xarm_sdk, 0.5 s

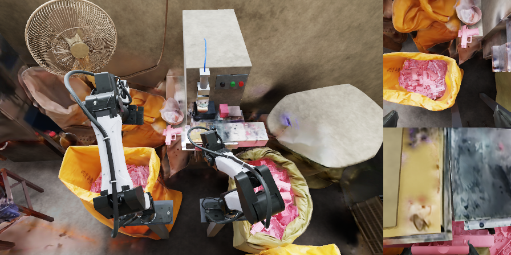R 285 -131 4, 62 -13 -77, -7 -99 11, 45. L 279 212 275, 49 1 -87, -2 -100 -3, 92. Camera -176 1 888, 55 -3 -84, -5 -100 1
right.set_servo_cartesian([284.7, -130.8, 4.2, 171.6, -38.7, 1.3])
right.set_gripper_position(415)
left.set_servo_cartesian([279.1, 211.7, 274.7, -178.3, -29.2, -2.2])
left.set_gripper_position(850)

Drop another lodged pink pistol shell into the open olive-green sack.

right.set_servo_cartesian([277.9, -132.6, 5.2, 170.0, -38.3, 2.1])
right.set_gripper_position(0)
left.set_servo_cartesian([279.1, 211.5, 274.9, -178.3, -29.3, -2.2])
